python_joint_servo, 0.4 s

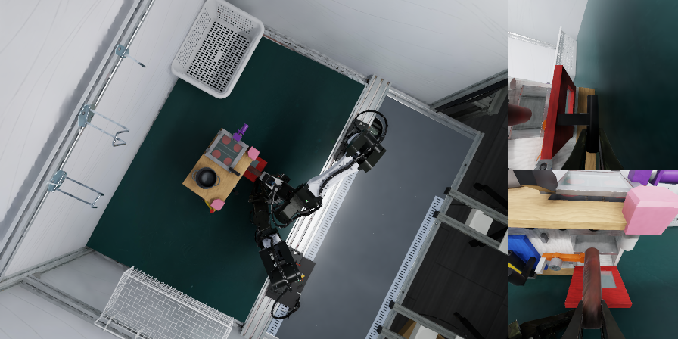R joints 69 104 68 -31 59 62, 269 2 134, 88 -11 -47, -12 -99 1, 16. L joints -39 107 18 71 15 75, 273 30 51, 55 -78 -30, -40 7 -91, 14. Camera 286 43 1378, 2 -4 -100, -89 -46 0
right.servo_j([1.211, 1.811, 1.189, -0.542, 1.024, 1.078])
right.gripper.move(0.016)
left.servo_j([-0.682, 1.872, 0.311, 1.237, 0.267, 1.316])
left.gripper.move(0.014)

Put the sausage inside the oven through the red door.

right.servo_j([1.150, 1.819, 1.170, -0.394, 1.003, 0.961])
right.gripper.move(0.000)
left.servo_j([-0.683, 1.872, 0.308, 1.243, 0.249, 1.308])
left.gripper.move(0.013)
